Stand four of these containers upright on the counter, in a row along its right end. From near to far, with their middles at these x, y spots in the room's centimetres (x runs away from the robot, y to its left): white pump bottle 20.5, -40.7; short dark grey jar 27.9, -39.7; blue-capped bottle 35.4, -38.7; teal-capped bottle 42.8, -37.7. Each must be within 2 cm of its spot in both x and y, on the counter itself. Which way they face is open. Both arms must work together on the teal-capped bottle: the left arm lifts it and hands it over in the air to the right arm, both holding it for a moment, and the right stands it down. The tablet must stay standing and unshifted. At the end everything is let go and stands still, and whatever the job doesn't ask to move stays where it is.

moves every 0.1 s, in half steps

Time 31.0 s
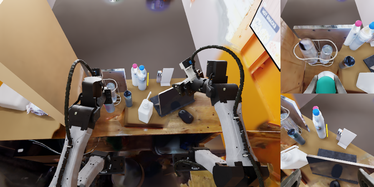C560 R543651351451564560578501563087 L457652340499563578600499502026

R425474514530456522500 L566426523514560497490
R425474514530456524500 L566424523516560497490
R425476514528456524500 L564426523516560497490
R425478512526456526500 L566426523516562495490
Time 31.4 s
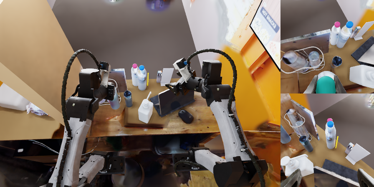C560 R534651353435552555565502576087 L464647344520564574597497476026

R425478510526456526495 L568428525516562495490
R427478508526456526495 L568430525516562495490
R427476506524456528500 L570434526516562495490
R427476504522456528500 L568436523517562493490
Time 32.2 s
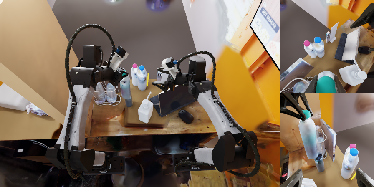C560 R515651358409527532533501594083 L481640356557563553571495429026

R452478492510466523500 L554454502513548491490
R467478491509474517500 L541456493513536491490
R473482490507478515500 L537456491513532491490
R477486490503480512500 L535458491511528491490
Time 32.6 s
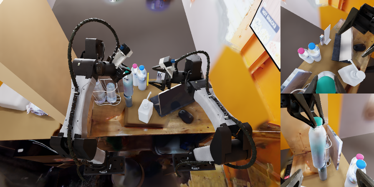C560 R510649358405519523523500597083 L484639358564562545560496420026

R477490492503480512500 L537458495511528491490
R476492494501482510500 L536462497509528489490
R476492494501482510500 L537464495509528489490
R477490492501482510500 L537464493509526489490
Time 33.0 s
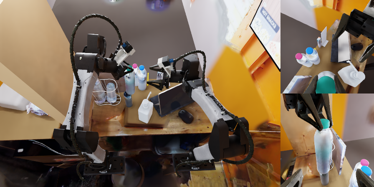C560 R508650359403515517517500599083 L487639360568562539553496415026

R481490492501484508500 L533464491509524489490
R487490493502488506500 L529462488509520489490
R491490493502490504500 L523464486509516489490
R492490493502492504500 L521464486507512489490
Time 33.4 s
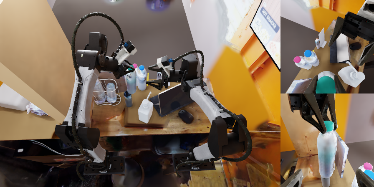C560 R506649358402513514514500599083 L488639360570562536549496413026

R492490495502494504500 L519464485507512489490
R492492495502494502500 L519464487507510489490
R494494496 L517468489507510491490
R496496498 L513480493505506492490
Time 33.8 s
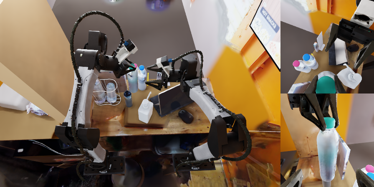C560 R506649358401512512512500599083 L490635359573559535546497411026

R498494500 L506490496502504496490
R500496500 L502496498
hold
hold
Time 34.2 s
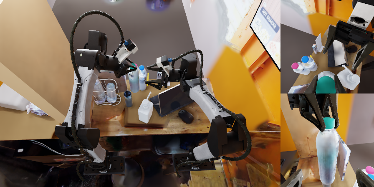C560 R505648358401512511511500599083 L491634359574557534544496410026

hold
R476500502
R454500502
R456500505
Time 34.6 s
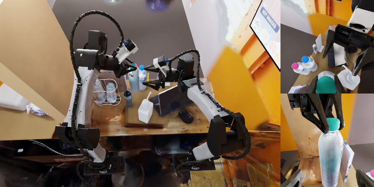C560 R501649356401512508508501600083 L491634359574557534544497410026

R459500513
R468498520502510502500
R468496522502510502500
R469498518502508502500
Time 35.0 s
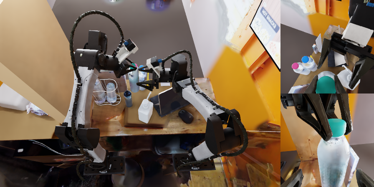C560 R495650357401512507508501600083 L491634359574557534544497410026

R477496516502508500500
R483494517504508500500
R483494515504508500500
R483496515504506502500
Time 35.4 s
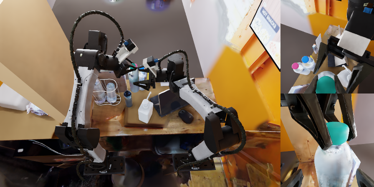C560 R491650357401513508508501600083 L491634359574557534544497410026

R487498515502506502500
R489498515502506502500
R491494513504508502500
R493492511504506502500
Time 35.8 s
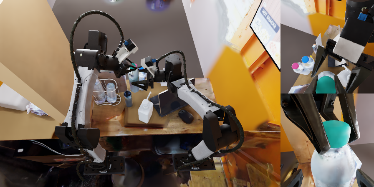C560 R489650358401513508509502600083 L491634359574557534544497410026

R497492510504506500500
R499494512502506500500
R501496510502506500500
R501500510
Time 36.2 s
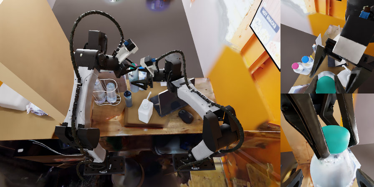C560 R489649358401512509509500600083 L491634359574557534544497410026

R501500508
R500500506500504500460
R500500504500502500460
R500500502502500500460
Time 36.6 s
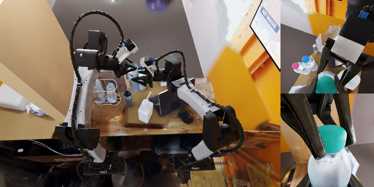C560 R489650359401512511511500599049 L490634359574557535544497410026

R500498500502500502460
R500498500502500502460
R500500500500500500460
hold
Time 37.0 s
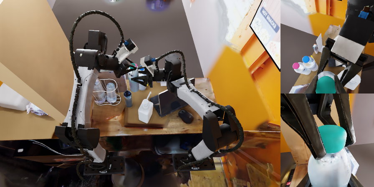C560 R489649359401512511511500599049 L490634359574557535544497410026

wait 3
L500502500498500500526
L500502500500500500526
L500502500500500500523
R500494498 L500506498
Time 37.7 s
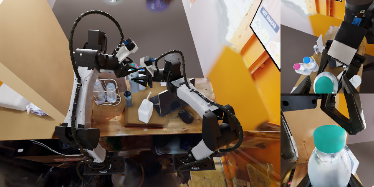C560 R489651360402513511512502599048 L490633359574557536544498410051

R500488496506498502490 L500506498
R500488496506498502490 L500508498
R500488496506498502490 L500506496
R522490498506498502490 L481494488
R544494499506498502490 L463480481
R562494503506500504490 L451470464496498500500
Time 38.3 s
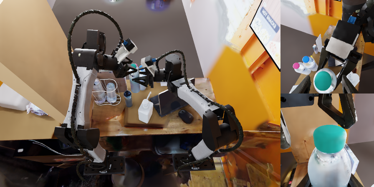C560 R491652360402513511512503599048 L489631358574557536544498410051

R576490508506504504490 L444466451498494500500
R577480516508508505490 L453482432494492500500
R574472524512510505490 L464490417494490500500
R574474528512514503490 L475500410494488500500
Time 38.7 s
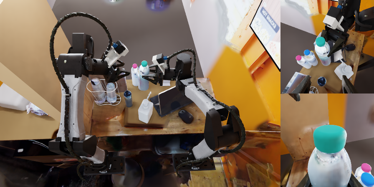C560 R504653366403513519519505598048 L482627347573556539548500412051

R578478530510518501490 L479508414494484500500
R580482528510522501490 L482516422492482501500
R580484526508524499490 L481522432492478501500
R580486524508526499490 L480524442494478504500
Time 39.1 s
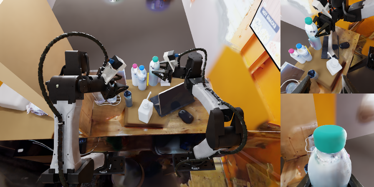C560 R516653372406512531532504595048 L481627331571555543552499415051

R582488529508528499490 L482526446494478504500
R584492529506528498490 L485524457494478504500
R586494531506530498490 L485524465494480504500
R586492531506530498490 L488522475494482502500
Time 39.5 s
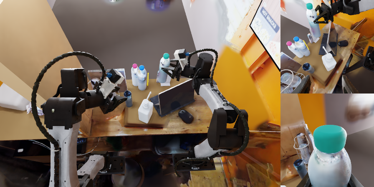C560 R529654377411513544545503589048 L480629320568555549559499419051

R586494531506532498490 L487522483494484502500
R586494531508532499490 L489520489494486504500
R586496531506532498490 L491518491494486504500
R586498533506532500490 L490516495496488504500
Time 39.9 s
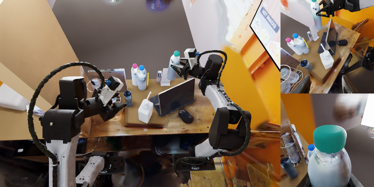C560 R541655381419513556557502582048 L480630315567555551561499421051

R586502535504532500490 L490516497494488504500
R587510537504532500490 L490514503496490504500
R589518539502532500490 L492514505494490504500
R589528541500534500490 L491516509494490504500
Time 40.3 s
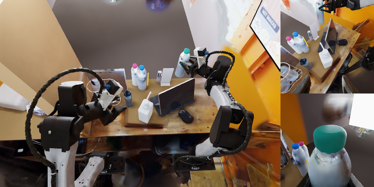C560 R554655386428512568569500572048 L479630312565554553563499422051

R589530539500534502490 L491514511496492504500
R590530533502534502490 L491510513496492504500
R594528529502534500490 L491510515496494504500
R595528517504536500490 L491510515498494504500
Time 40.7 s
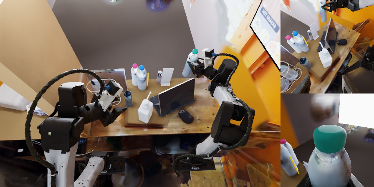C560 R568661391442513580581501559048 L479630312565555553564499423051

R594528507504536500490 L493510515498494504500
R591532493504534498490 L495510514498496504500
R587534485504534498490 L495506512
R584538479504534498490 L497504510
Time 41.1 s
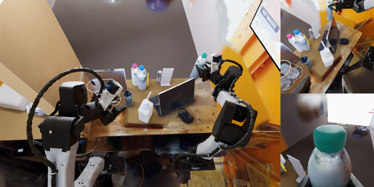C560 R581668389456515588589502545048 L479631313563556554565499424051

R578540474506532498490 L498502506
R570540473508530497490
R566540473510528497490
R549524484508520497490
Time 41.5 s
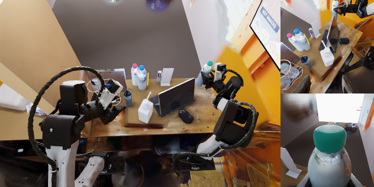C560 R589676384467515593594502533048 L479632314563557553565499424051

R539526489508518497490
R531524494510514495490
R529530492508512495490
R527524494506510496490
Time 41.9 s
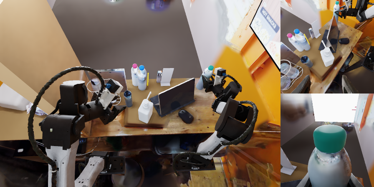C560 R593684382473516595596502527048 L479632314563557553565499424051

R522516496508508497490
R516508499510506495490
R514512499508506497490
R512514499506506498490
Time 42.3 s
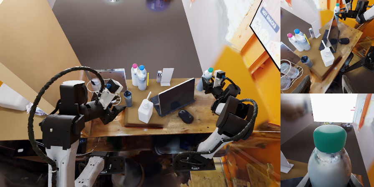C560 R594688382474515595596501526048 L478632314563557553566499424051

R512512499506506498490
R512510499506504498490
R512512499506504498490
R510512499504504498490
